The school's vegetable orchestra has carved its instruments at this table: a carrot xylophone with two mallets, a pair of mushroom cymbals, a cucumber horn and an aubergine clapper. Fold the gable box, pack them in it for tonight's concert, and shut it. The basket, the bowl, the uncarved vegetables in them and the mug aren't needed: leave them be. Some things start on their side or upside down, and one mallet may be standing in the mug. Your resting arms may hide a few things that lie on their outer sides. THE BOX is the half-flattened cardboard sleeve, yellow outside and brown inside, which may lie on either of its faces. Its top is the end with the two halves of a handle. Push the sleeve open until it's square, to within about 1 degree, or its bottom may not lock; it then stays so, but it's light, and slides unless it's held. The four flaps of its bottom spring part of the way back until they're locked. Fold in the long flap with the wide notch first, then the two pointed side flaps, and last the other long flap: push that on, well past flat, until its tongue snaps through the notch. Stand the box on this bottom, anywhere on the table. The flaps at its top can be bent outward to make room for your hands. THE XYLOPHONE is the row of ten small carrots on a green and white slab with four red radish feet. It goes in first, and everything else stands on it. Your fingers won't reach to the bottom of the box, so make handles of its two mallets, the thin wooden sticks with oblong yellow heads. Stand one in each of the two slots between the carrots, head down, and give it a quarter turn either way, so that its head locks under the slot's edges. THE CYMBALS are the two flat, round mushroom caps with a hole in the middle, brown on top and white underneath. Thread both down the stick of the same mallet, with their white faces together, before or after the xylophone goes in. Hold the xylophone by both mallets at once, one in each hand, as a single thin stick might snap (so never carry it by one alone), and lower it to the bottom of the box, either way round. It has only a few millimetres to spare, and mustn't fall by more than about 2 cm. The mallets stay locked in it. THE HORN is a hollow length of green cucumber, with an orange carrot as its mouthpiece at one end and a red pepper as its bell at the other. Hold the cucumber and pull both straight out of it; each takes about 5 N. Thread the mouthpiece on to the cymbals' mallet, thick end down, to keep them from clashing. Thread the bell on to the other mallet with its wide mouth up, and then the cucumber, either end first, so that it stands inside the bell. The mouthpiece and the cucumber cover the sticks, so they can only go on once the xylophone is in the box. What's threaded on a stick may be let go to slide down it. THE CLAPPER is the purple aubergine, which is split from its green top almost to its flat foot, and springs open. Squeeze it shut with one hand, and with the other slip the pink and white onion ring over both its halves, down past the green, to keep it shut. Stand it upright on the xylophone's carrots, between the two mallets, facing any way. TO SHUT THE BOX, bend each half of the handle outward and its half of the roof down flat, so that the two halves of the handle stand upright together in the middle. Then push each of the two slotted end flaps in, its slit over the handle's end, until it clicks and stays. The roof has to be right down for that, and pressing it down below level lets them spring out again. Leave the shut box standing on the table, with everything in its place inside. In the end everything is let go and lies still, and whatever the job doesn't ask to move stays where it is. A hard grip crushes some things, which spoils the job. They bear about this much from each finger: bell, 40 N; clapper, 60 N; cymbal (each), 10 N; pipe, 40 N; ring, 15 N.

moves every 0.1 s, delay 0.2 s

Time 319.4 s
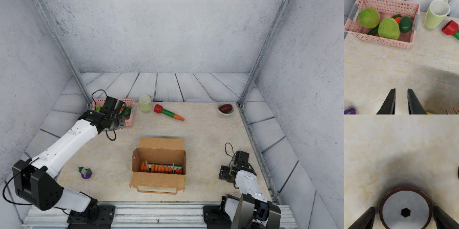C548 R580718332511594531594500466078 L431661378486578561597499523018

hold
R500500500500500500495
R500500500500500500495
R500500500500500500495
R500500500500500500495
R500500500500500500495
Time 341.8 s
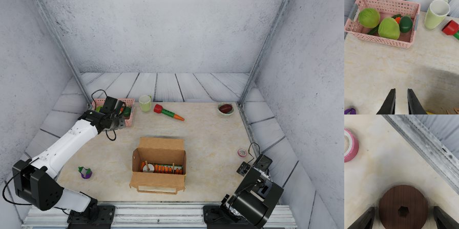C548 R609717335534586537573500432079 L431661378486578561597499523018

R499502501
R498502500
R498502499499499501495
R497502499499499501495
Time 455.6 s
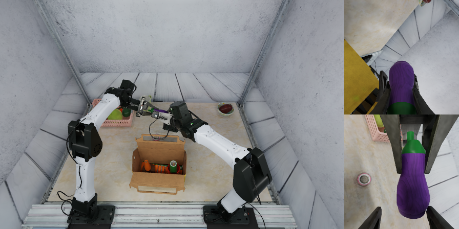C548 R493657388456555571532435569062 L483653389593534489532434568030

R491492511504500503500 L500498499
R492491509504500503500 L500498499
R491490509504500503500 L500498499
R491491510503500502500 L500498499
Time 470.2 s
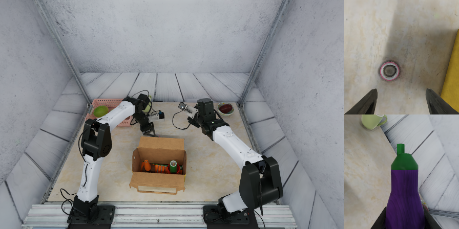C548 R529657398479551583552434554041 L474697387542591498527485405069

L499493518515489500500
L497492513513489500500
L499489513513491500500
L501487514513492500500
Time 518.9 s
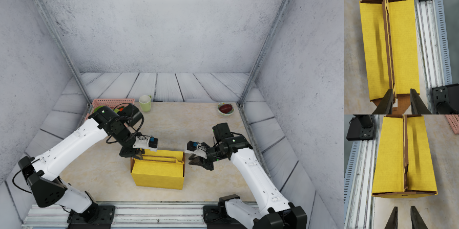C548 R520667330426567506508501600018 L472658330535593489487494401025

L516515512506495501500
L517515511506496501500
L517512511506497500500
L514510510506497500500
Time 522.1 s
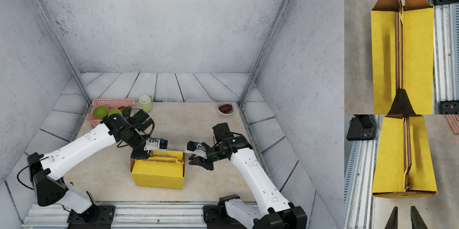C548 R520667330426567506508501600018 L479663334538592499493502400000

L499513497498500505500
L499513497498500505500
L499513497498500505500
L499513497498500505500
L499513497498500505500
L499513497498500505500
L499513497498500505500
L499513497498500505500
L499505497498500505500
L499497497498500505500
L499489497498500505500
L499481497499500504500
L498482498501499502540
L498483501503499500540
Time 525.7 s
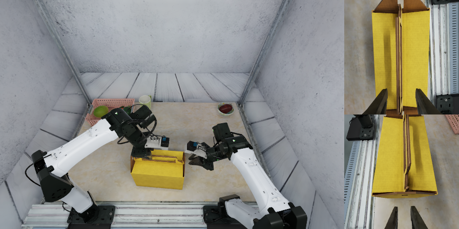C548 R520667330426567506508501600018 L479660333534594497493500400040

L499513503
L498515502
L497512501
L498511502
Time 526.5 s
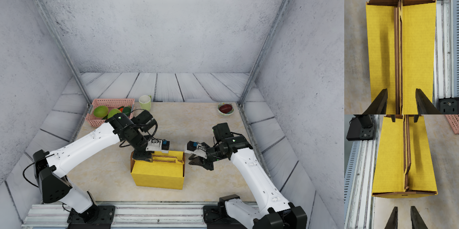C548 R520667330426567506508501600018 L479666333534594497493500400040

L498506501
L497506501
L496506500
L496506500
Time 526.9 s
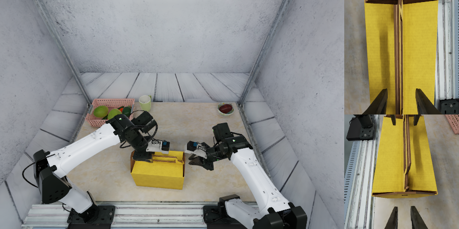C548 R520667330426567506508501600018 L480666334534594498493500400040

L497505500
L498503500
hold
L499501500500500500494
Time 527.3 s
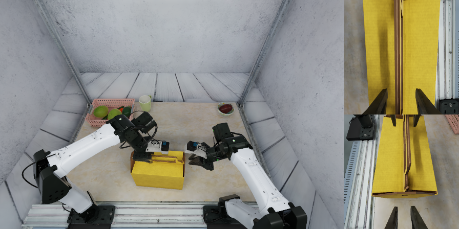C548 R520667330426567506508501600018 L479668334533594497493499400040

L500500500500500499494
L500500500500500499488
L500500500500500500488
L501499500500500500488
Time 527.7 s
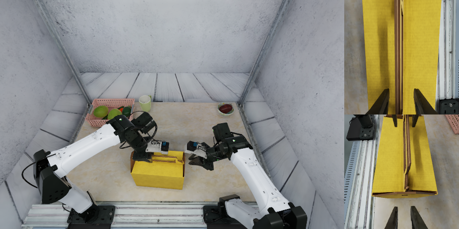C548 R520667330426567506508501600018 L478668334533594497494499400031

L501499500500500500488
L501499500500500500488
L501499500500500500491
L501499500500500500493
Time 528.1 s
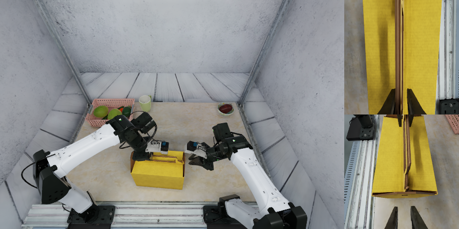C548 R520667330426567506508501600018 L478668334533594497494499400012

L501499500500500500495
L501499500500500500495
L501499500500500500495
hold
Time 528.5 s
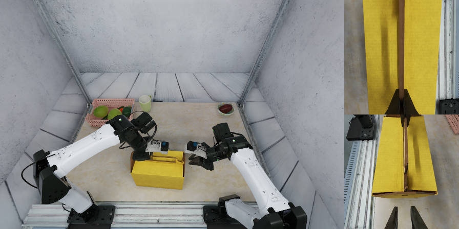C548 R520667330426567506508501600018 L478668334533594497494499400005

L501497500500500500504
L500494500
L500493500
L500493500
L500493500
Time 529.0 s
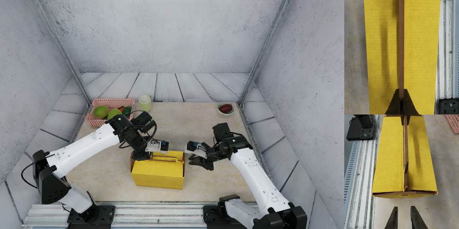C548 R520667330426567506508501600018 L478667334534594497494499400005

L500492500
L501494501
L501496501
L501498501
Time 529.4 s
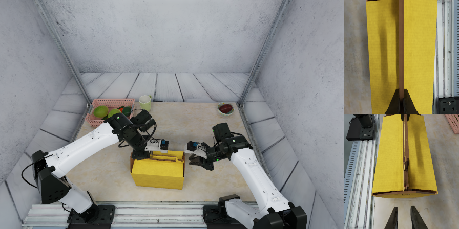C548 R520667330426567506508501600018 L478665334533594497494499400005

L501498501
L501498501
L501498501
L501498501
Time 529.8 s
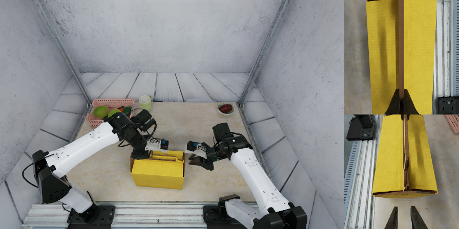C548 R520667330426567506508501600018 L478665334533594497494499400005

hold
hold
L501502501
L501504501
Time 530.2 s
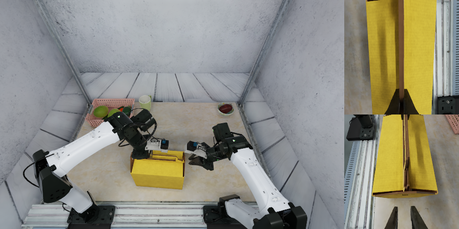C548 R520667330426567506508501600018 L478665334533594497494499400005

L501507501
L501509501
L501510501
L501510501
L501510501
L501509501
L501509501
L501508501
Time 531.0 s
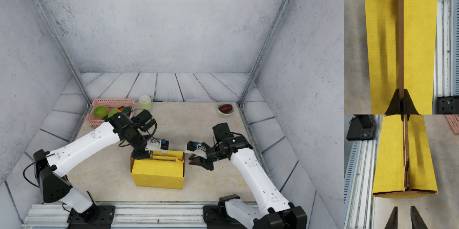C548 R520667330426567506508501600018 L478665334533594496494498400005

L501508501
L501507501
L501507501
L501505501
L501503501
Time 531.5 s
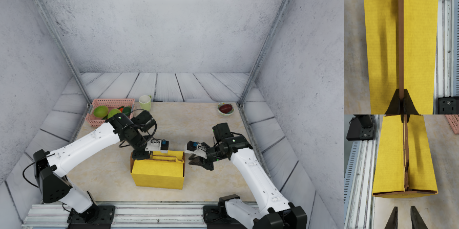C548 R520667330426567506508501600018 L478667334533594497494499400005

hold
hold
hold
hold
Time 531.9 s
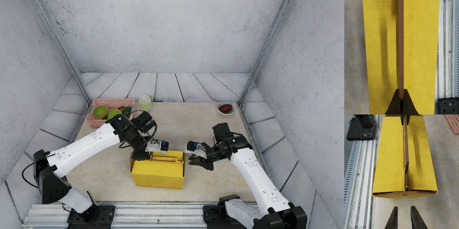C548 R520667330426567506508501600018 L478667334533594497494499400005

L501500500500500499525
L501500500500500499525
L499500499500500500515
L496501496
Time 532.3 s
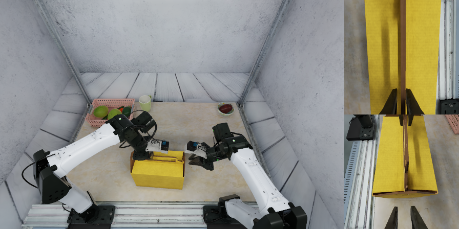C548 R520667330426567506508501600018 L480667335535594499494501400028

L495501495498501502500
L495501495498501502500
L483482495498501502500
L471463497
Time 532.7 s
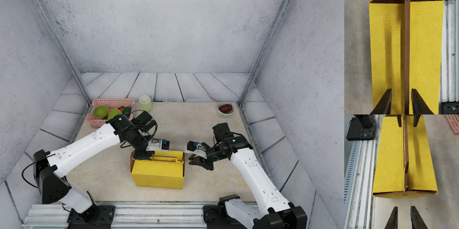C548 R520667330426567506508501600018 L480667335535594499494501400028

L461459499499501499500
L456464498500502497500
L458480492498503498500
L465491492496505491500
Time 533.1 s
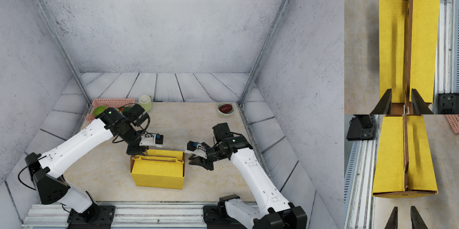C548 R520667330426567506508501600018 L470657337536593501498502400028

L472498494496506484500
L475501495496506478495
L481498496498507473495
L486496498500508471494
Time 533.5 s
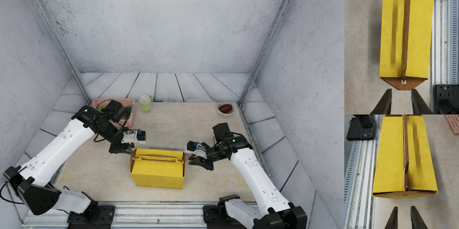C548 R520667330426567506508501600018 L456656336544590498501498400027

L489496499501508470494
L496505499502509474495
L502510497503508479500
L507509497503508485500
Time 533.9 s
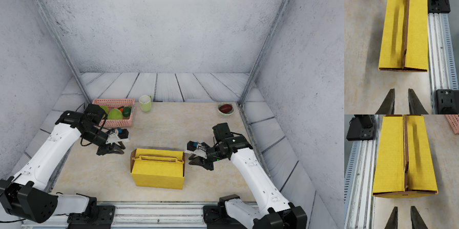C548 R520667330426567506508501600018 L448658337565576497501496400018

L509506499504506489500
L508505502504504492500
L507507502503503494500
L506506502503502495500
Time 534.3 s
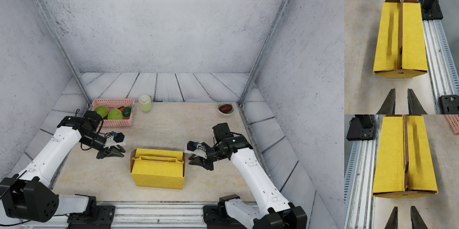C548 R520667330426567506508501600018 L449663336571570494495496400018

L506505502502502496500
L506504501502502496500
L506504501501501496500
L507505499501501496500
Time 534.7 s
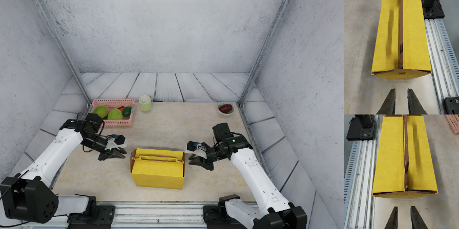C548 R520667330426567506508501600018 L449666336572569495495498400018

L506502499500501497500
L506499500500501497500
L505497501500501497500
L504497500499501497500
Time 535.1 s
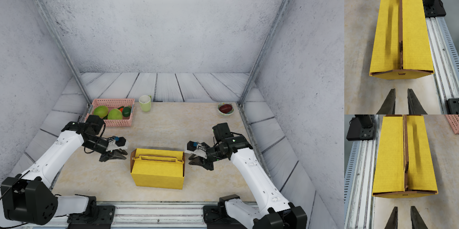C548 R520667330426567506508501600018 L450668336572569495494499400018

L504497499499501497500
L504498499499501497500
L504498499499501497500
L503498500
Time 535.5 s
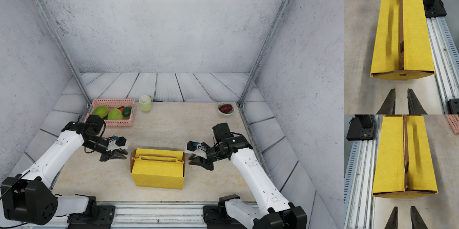C548 R520667330426567506508501600018 L450668336573569495493500400018

hold
hold
hold
hold
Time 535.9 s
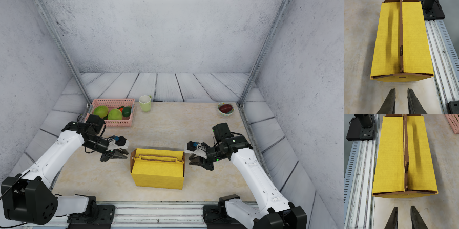C548 R520667330426567506508501600018 L451667336574567495493499400018

hold
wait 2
R493500502 L507500498
R486500503 L514501496
R481501505 L518501496
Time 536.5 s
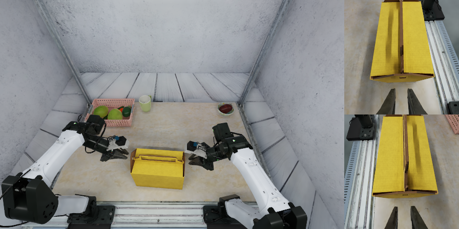C548 R520667330426567506509501600018 L451667336574567494492499400018

R481502507 L517502498500497500500
R485504509 L514502501500495501500
R487506509501503499500 L512503502500495501500
R489507508 L509505502500496501500
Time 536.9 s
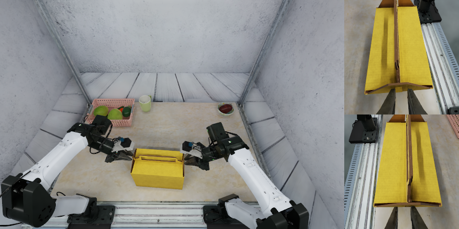C548 R514666329425566504506501600018 L458667334574566491490498401018

R490508508 L506506502501496502500
R492508508 L504506502501497502500
R493508508 L504506502502497502500
R495507507 L502506502502497502500
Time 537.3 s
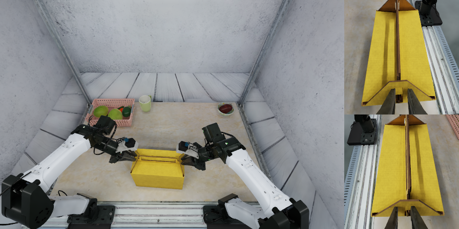C548 R511668330425566504507501600018 L461668334575566491491497400018

R496506506 L500506502502498502500
R506504506 L491505502501498502500
R513503506 L484504503501498502500
R518502505 L479503503501498502500
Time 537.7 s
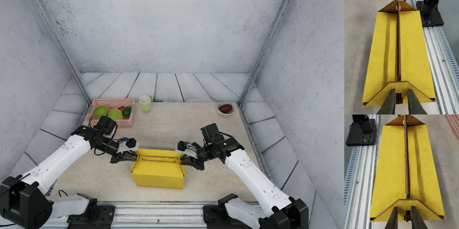C548 R510668330425566505508502600018 L462668334575566492492498400018

R513501501 L482502501
R509499497 L486500499
R508497497501497501500 L488499499
R509495499 L488498501
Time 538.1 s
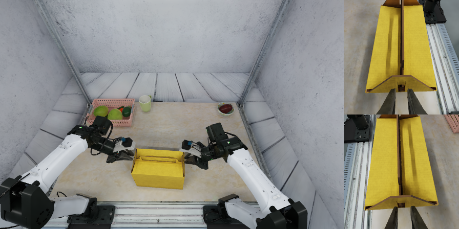C548 R516669332427568507511501599018 L456669335574567494494498400018

R508494499 L489497501
R506493499502497501500 L489496500
R506493499502497501500 L490496500
R505494499502497501500 L490497500
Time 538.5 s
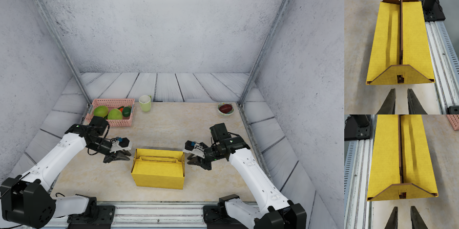C548 R519669331427568507511502599018 L453669335574567494494498400018

R503495500501497501500 L493498500
R500495500501497502500 L496498499
R499495500501498502500 L498498500
R498495501 L498498500
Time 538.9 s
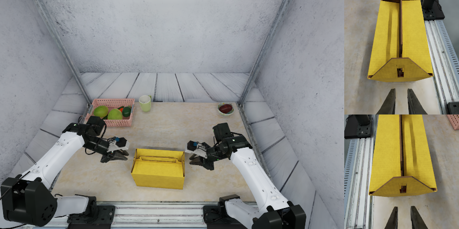C548 R521669331427569506510502599018 L451668335574567494493498400018

R498495501 L498498501
R498495501 L498498501
R498495501 L499498501
R499496501
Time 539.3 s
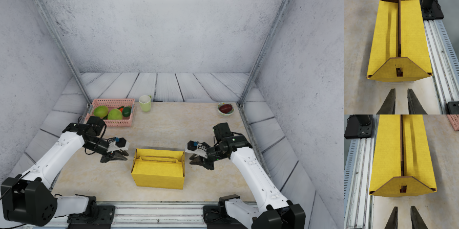C548 R521668331427568506509501600018 L451668335574567494493499400018

R499498501
hold
hold
hold
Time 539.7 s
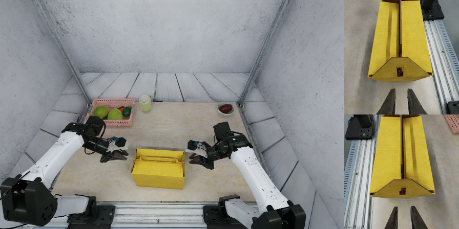C548 R520667331426567506509500600018 L451668335574567494493499400018

L502478500500500501510
L505456499500500501510
L512456498500500507510
L516472493497500514505
L519496490494498522506
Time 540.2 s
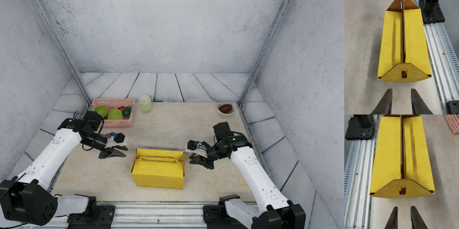C548 R520667331426567506509500600018 L453655337575567498493506400030

L517508495495495528500
L515512500497492531505
L514512505500491532500
L514513508502490529505
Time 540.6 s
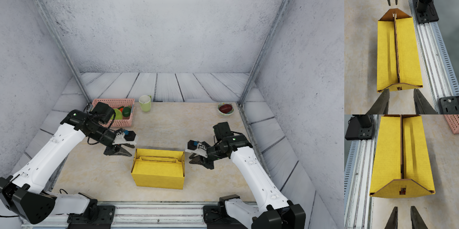C548 R520667331426567506509500600018 L462652332560579491486500401037

L513514509503490525500
L507513509503490520500
L505511510503491514500
L505509509504493509500
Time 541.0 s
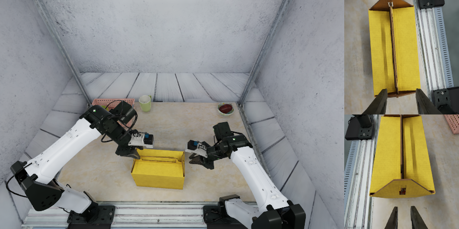C548 R520667331426567506509500600018 L470654331541591492488496401041

L506508508504495506500
L508507508504496504500
L509506509504497503500
L510506510505497503500
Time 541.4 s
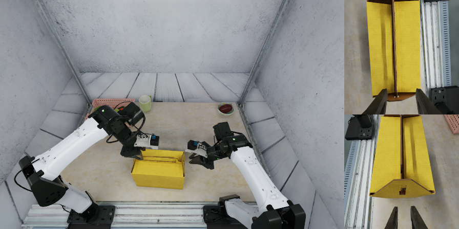C548 R520667331426567506509500600018 L471656331536593492492495400041

L511505510505498502500
L511505510505498502500
L508504511505498502500
L506503510505498501500
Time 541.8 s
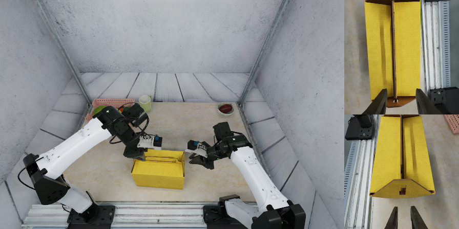C548 R520667331426567506509500600018 L474657331535593492492494400041

L504502510506498501500
L503502509506498501500
L503502509505498501500
L502502508505498502500
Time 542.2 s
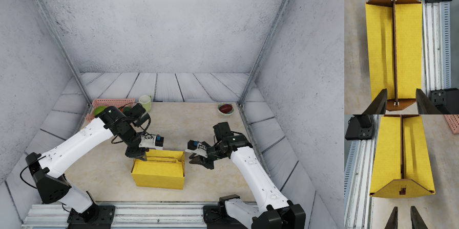C548 R520667331426567506509500600018 L474657332535594493493495400041

L502502507504498501500
L501502505503499501500
L501502503
L500502501
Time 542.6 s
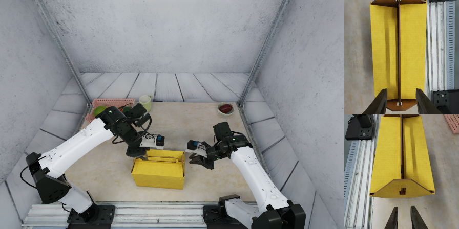C548 R520667331426567506509500600018 L475657333534594497494499400041

hold
L499502499
L499502499
L499502499
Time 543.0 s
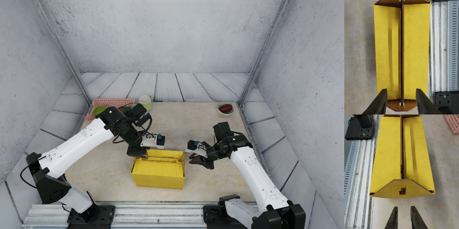C548 R520667331426567506509500600018 L475657334534594498495500400041

L499501499
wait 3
R494500499 L500509499499500500494
R488500499500499500500 L500517498499500500494
R489500499 L501514499
R490501502 L503508501502500498494
R491501503 L505504502503500496494
R490502503 L504506501503500496500
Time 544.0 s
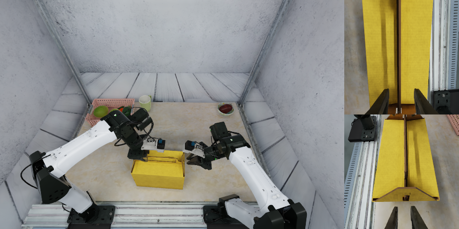C548 R517667330426567504507502600018 L474664333531595495495496400033

R493502503 L503502500503500496500
R495503503 L503498501504500496495
R495504502 L503496501504500495495
R495504502 L503498500503500496493
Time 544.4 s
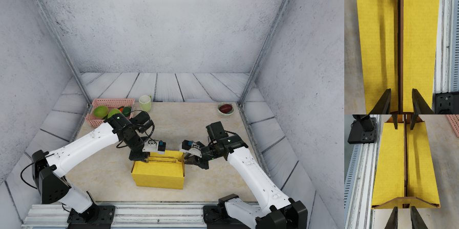C548 R514667331426567504507502600018 L475668333530595494495496400028

R495505501 L502499500503500496500
R496505501 L502496500503500496500
R496506501 L502494500503500496500
R498506501 L503491500503500496500
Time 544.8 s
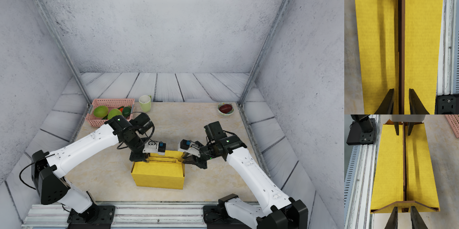C548 R513666331426567505508502600018 L475671333530595495495496400022

R499506501 L502491500503500496500
R500506501 L502491500503500497500
R500506500 L501491499502500497500
R500506500 L501492499502500497500
